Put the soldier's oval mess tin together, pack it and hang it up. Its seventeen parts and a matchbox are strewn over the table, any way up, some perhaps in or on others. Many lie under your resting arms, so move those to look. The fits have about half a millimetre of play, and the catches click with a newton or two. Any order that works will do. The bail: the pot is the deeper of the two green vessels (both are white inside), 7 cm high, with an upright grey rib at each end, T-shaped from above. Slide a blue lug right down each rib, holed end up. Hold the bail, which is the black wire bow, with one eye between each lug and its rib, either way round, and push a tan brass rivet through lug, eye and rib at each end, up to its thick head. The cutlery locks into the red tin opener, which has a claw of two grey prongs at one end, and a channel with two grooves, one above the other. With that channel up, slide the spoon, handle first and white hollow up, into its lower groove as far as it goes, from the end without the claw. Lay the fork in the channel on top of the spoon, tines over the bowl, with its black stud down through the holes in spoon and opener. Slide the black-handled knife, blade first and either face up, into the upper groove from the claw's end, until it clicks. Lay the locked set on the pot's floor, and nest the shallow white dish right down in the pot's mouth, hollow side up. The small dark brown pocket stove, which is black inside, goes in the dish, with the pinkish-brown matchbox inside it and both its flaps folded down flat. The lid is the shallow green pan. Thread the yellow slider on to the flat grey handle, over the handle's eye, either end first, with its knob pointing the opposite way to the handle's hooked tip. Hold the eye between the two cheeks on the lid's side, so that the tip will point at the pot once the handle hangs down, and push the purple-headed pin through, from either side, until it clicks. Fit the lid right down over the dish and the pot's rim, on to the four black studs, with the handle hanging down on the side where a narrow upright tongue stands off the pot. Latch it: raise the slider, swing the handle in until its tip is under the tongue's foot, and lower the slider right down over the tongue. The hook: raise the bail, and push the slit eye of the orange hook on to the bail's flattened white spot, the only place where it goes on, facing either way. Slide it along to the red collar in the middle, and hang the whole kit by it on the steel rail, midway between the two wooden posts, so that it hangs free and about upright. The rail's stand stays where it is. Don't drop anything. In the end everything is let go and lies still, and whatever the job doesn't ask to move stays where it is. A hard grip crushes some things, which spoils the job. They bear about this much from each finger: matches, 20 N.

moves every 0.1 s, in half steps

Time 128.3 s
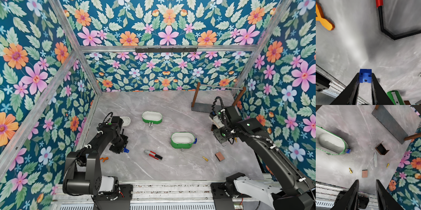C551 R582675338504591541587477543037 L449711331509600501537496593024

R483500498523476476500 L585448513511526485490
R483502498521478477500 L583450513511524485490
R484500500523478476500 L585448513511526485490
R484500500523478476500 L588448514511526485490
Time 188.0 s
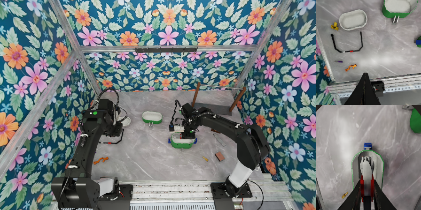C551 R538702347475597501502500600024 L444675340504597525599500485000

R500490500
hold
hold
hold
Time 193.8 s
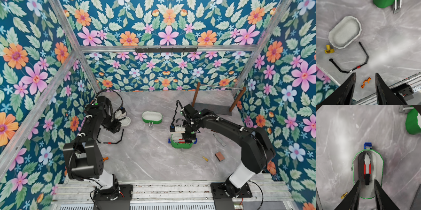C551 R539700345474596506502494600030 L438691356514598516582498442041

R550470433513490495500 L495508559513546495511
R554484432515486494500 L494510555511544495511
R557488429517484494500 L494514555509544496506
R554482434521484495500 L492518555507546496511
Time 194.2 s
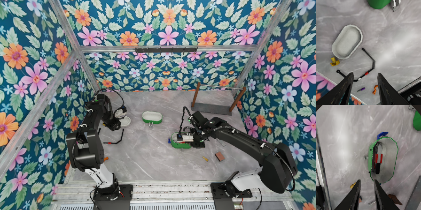C551 R547696333475596511496488599030 L436696364517597515569499427054

R553480436523484495500 L494518553507546496511
R554486434523484493500 L493516551507544494506
R558488433521484493500 L493516549507544494511
R560488433521486493500 L493518549505544495511
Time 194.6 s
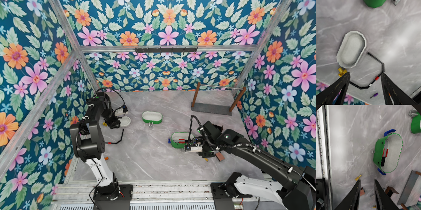C551 R555693322474594521489475596030 L434700371520597513553500415069

R561490434521486491500 L494518546505544495507
R545496457514490491500 L499510529503532493500
R530504479506496490500 L500514527501534494511
R518510496500500492500 L498514527499536494511
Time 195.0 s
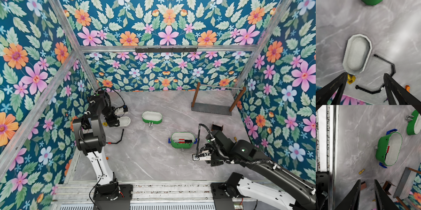C551 R560690315473592528484467593030 L432704378521597511538502408080

R510512500498498492500 L496518534499538494506
R508510498501498494500 L498516519498528492500
R508508500 L500512510496524493511
R506504501 L502506508496522493511
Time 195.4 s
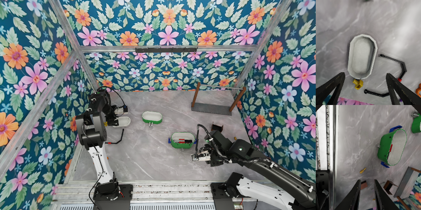C551 R561692315476593526483469594030 L430707382522597508525502403090

L503506514498522492506
L504508509496520493500
L503508505496518491500
L504508507496516491500
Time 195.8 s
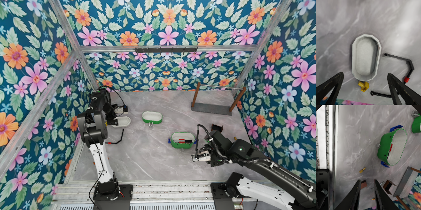C551 R561692315476593527482469593030 L430709385522597506517502401093

L504508507496516491500
L505506503496514491500
L506502499496510491500
L507500494496506491500
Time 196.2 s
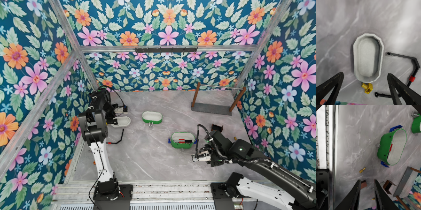C551 R561691315476593527482469593030 L429710387523597505511502401093

L507498494496504493500
L507498494496502493500
L509498494496502493500
L509498494496502493500
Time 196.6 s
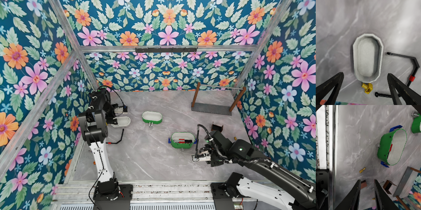C551 R561691315476593527482469593030 L429710387523597505511502401093

L507498494496502493500
L505500495497502495500
L503500495
hold
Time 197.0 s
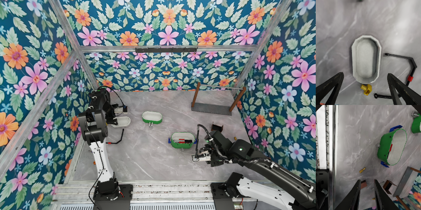C551 R561691315476593527482469593030 L430710386526597503510500400093

hold
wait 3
L505510503
L513522503
L515532503500500500500
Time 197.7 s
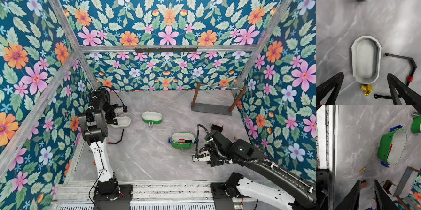C551 R561691315476593527482469593030 L430710386526596503510501400093

L516538500
L516538500
L517530502
L517528502
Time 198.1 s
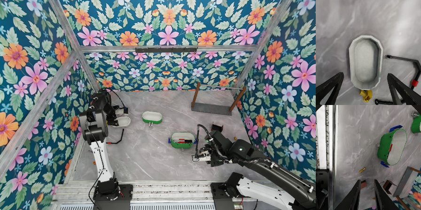C551 R561691315476593527482469593030 L431714386526596503509500400093

L516528500
L516530498
L516530498
L514526499
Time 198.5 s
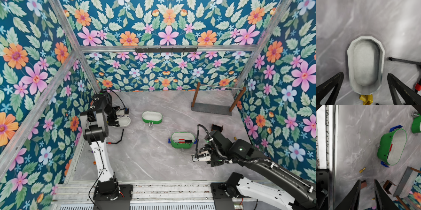C551 R561691315476593527482469593030 L432717386526596503509501400093

L512520499
L512516499
L512514497
L512514497
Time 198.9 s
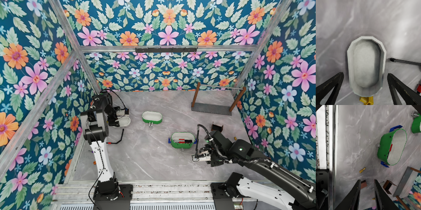C551 R561691315476593527482469593030 L432718387526596504509501400093

L511514495
L511510495
L508506498
hold
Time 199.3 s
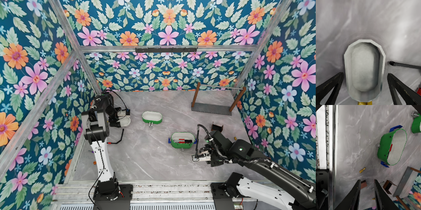C551 R561691315476593527482469593030 L433719386526596503510500400093

hold
hold
hold
L500500498498502499460
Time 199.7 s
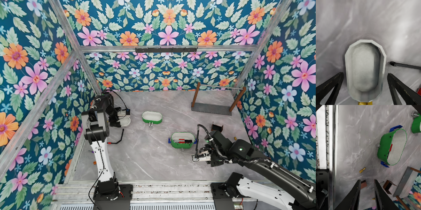C551 R561691315476593527482469593030 L433719386526596503510500401085

L500500498498502499460
L500500498498502499460
L500500498500502500460
L500500498500502500460
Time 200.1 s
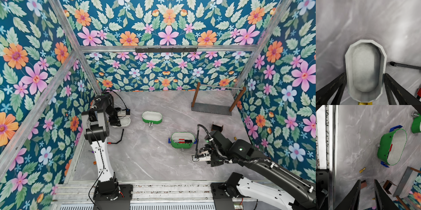C551 R561691315476593527482469593030 L433719386526596503510500401077

hold
hold
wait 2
L503472497
L507444496
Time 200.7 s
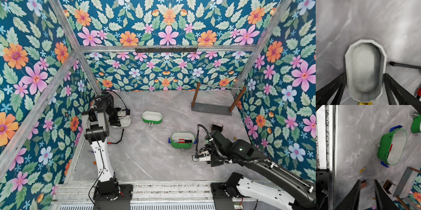C551 R561691315476593527482469593030 L433719386527596502509499400077

L532434486
L556432483502502501490
L574434474
L583430470504500501490
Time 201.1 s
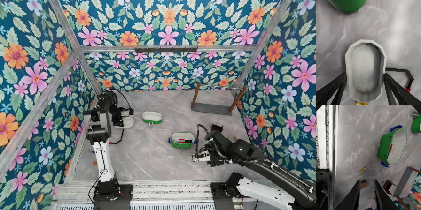C551 R561691315476593527482469593030 L442714382527596497505496400077

L580432471505496503490
L576436474507494503490
L576442472505494503490
L575442470507494503490
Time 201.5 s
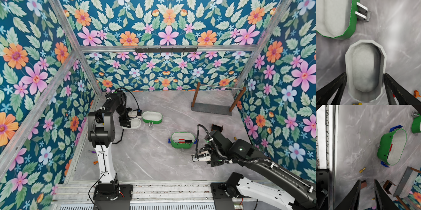C551 R561691315476593527482469593030 L456709377527596495503494400077

L574442473507494503490
L576442472507494503490
L576444474507494503490
L573446471507494503490
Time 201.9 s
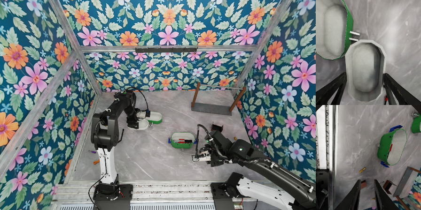C551 R561691315476593527482469593030 L469705372526596494501493400077

L573448469507494503490
L573450469507492503490
L573450471507492503490
L573454471507492503490
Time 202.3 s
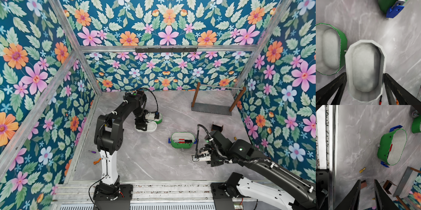C551 R561691315476593527482469593030 L483702366525596492499492400077

L573456471507492503490
L572454475509492502490
L575452478511492502490
L576450482513492501490
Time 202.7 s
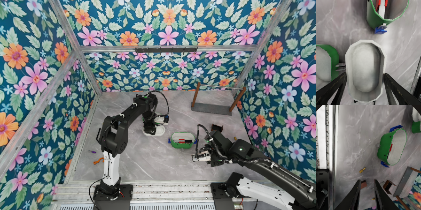C551 R561691315476593527482469593030 L496701359524596488498488401077

L579452486515492501490
L578458484513492501490
L578464484511492502490
L579470486508492500490
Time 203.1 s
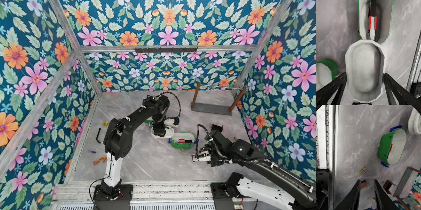C551 R561691315476593527482469593030 L510696354524597490496490401077

L579480486507492503490
L578486484507492503490
L580486481507494503490
L580482483506494501490
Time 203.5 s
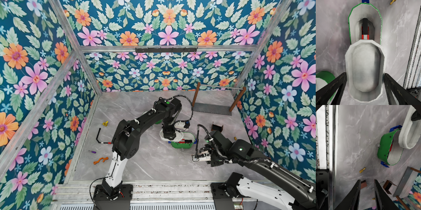C551 R561691315476593527482469593030 L523696349522597488495489401077

L575480487506492501490
L564482491506492501490
L550484493506492501490
L533484501508492500490
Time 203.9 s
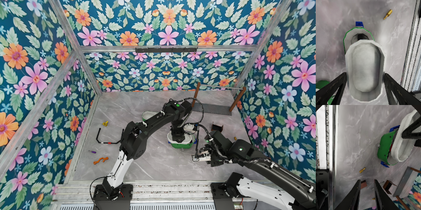C551 R561691315476593527482469593030 L533696345522597487494488401077

L527490510508492500490
L524494517510492500490
L527496520510494500490
L524496517510494500490
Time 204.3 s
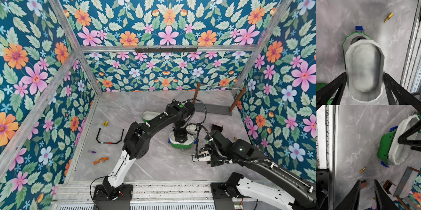C551 R561691315476593527482469593030 L536698345521597487496487401077

L520492516510496498490
L516490517510496498490
L515492521510496498490
L518496523512496497490
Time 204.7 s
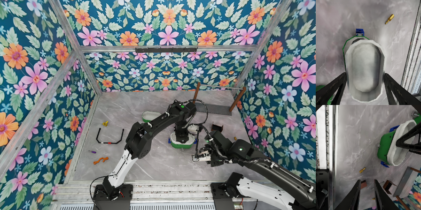C551 R561691315476593527482469593030 L538699345521597487496487401077

L518498523512496497490
L515492519512496497490
L515488519511496495490
L515484519511496495490
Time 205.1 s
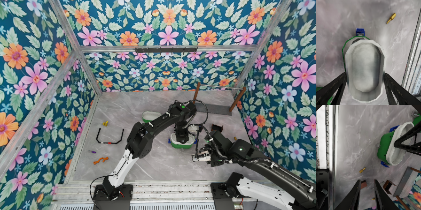C551 R561691315476593527482469593030 L538700345520597486496487401077

L515484519511496495490
L512484518511496495490
L510484516511496495490
L509486514511496495490
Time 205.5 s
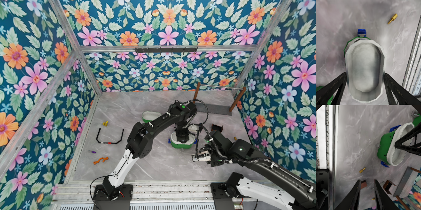C551 R561691315476593527482469593030 L539700346520597488497488401077

L509486512509498496490
L506486509507498496490
L503486503
L502486501
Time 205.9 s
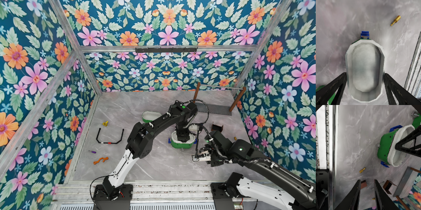C551 R561691315476593527482469593030 L540700348520597491498491400077

L500486500
L500486498
L500488498
L500490498
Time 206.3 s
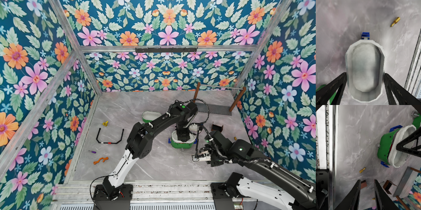C551 R561691315476593527482469593030 L540699348521597492498492400077

L498496499
hold
L498504499
L498504499
L498504499
L498504499
L500504498
L498504499
L498504499
L500504498
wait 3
L496506501
L494510501
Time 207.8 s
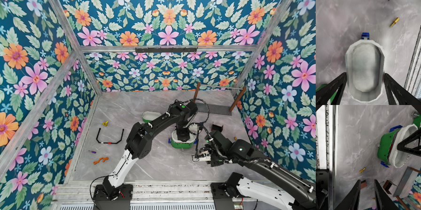C551 R561691315476593527482469593030 L540698348522597492498492400077

L494512501
L497508505
L502500508503500495490
L501500506
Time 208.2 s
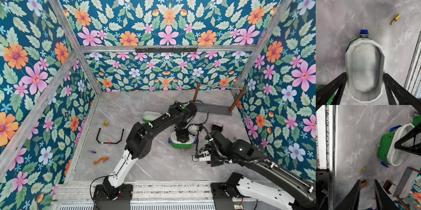C551 R561691315476593527482469593030 L539701347521597491498491400078

L503500505
L504500507
L504500509
L504500509
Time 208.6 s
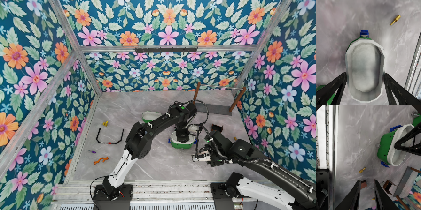C551 R561691315476593527482469593030 L539701347521597491498492400078

L508500508
L508500508
L511500510
L511500512
L511504512
L509510510
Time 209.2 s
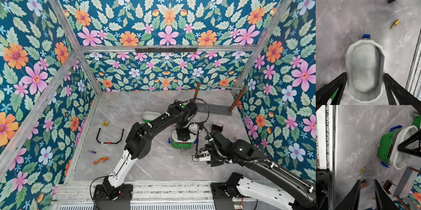C551 R561691315476593527482469593030 L540698348524597494498494400078

L507522504500500500490
L506528501
L501534498502500500490
L500526500506500499490
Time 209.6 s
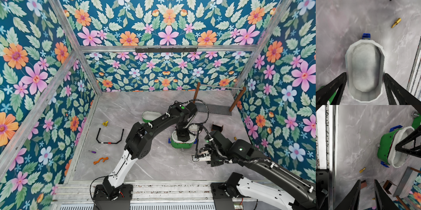C551 R561691315476593527482469593030 L540701348523597493498494400078

L500520502507500496490
L503502503511500493490
L503494503509500494490
L503492503507500496490
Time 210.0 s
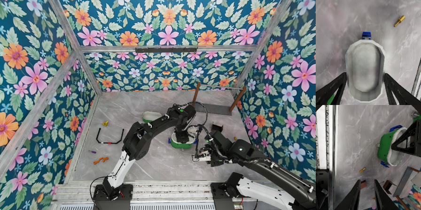C551 R561691315476593527482469593030 L540704348525597496497496400078

L503492503
L500494502
L500494502
L500494502
